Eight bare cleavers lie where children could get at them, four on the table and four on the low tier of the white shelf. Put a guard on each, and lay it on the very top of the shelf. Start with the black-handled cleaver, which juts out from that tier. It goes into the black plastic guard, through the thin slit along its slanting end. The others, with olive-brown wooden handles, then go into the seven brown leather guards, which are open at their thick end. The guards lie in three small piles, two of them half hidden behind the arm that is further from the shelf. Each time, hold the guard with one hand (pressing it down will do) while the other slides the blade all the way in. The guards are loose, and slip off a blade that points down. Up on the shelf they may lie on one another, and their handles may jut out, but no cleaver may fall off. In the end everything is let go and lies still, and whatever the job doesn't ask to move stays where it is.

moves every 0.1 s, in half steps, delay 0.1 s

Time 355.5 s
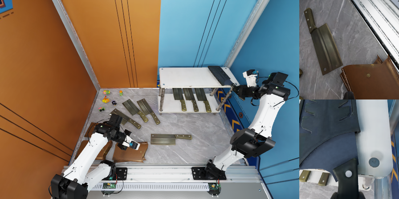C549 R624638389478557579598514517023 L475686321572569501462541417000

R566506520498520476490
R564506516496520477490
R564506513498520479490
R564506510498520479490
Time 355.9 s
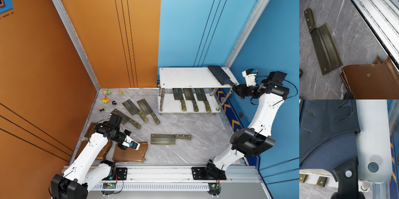C549 R624637391478557579598513517023 L475686321572569501462541417000

R564506508498522479490
R564506508498520479490
R564506508498520479490
R564506508498522479490
R564506508498522479490
R563506509498520479490
R564506508498520479490
R564506508498520479490
R564506508498520479490
R564506508498522479490
R563506509496520480490
R558506508496520480490
R557506506496520480490
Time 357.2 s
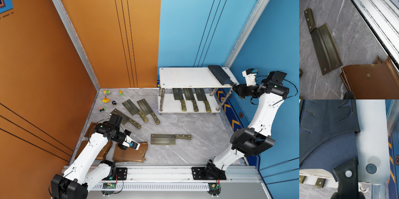C549 R625637392479558579598512517023 L475686321572569501462541417000

R555506502498520482490
R555506502498520482490
R555508502497520483490
R554506504497518483490
R552506502497518483490
R552506502497518483490
R551506504497518483490
R551506504497518483490
R551506504497518483538
R554506504497518483538
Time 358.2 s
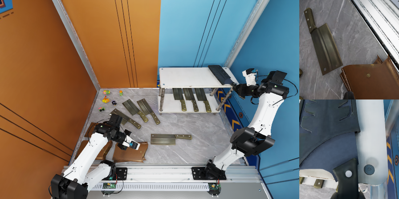C549 R625637392480558579598512516030 L475686321572569501462541417000

R552506502497518483529
R545504501497516483500
R541506500495516485500
R540504499497516486500
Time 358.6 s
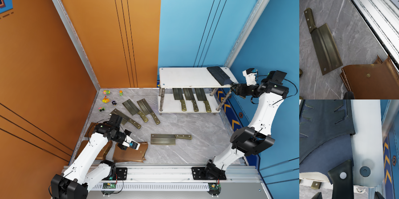C549 R627638393482558580598510515059 L475686321572569501462541417000

R540504499497516486500
R538504497497514486500
R537504499497514486500
R539488487497514486500
